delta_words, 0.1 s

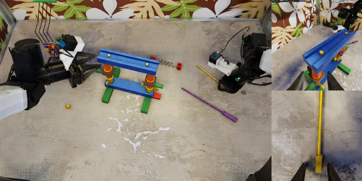R 325 705 402, -14 97 21, 73 -4 68, 37. L -134 538 390, 84 26 47, 49 -1 -87, 40. Camera 720, -1 88 48, 100 1 0

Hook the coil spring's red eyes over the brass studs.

R right 4 up 28 near 1 tipaway 1 open 1 L right 0 tipaway 0 open 1
